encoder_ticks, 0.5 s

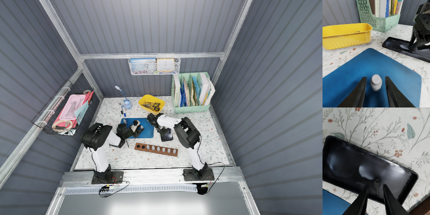R joints 43 119 85 -58 19 101, 315 -87 28, 18 -25 -95, -85 -53 -2, 30. L joints -16 112 27 60 32 16, 357 105 34, 60 -72 -35, -77 -63 -1, 41. Camera -130 -60 892, 63 -1 -77, -3 -100 -1
2534,3403,3017,1387,2262,3198,30,1864,3322,2352,2729,2411,2226,41

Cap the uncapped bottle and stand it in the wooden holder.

2534,3418,3011,1390,2262,3198,30,1864,3323,2345,2731,2411,2221,41
